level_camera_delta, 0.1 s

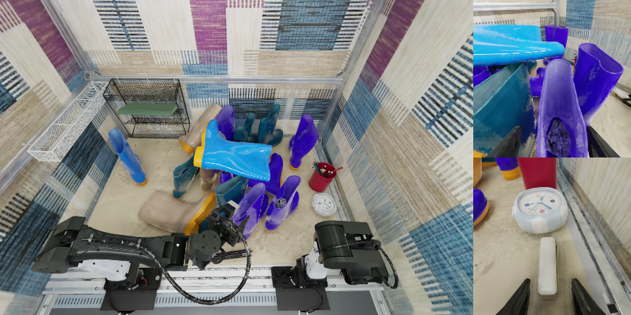R 410 841 281, 12 45 88, 99 3 -15, 44. L 8 614 278, 58 19 79, 80 2 -60, 65. Camera 868, 0 77 64, 100 -1 0

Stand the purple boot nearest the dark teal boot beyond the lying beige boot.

R497473484500498498501 L520504515500502499501
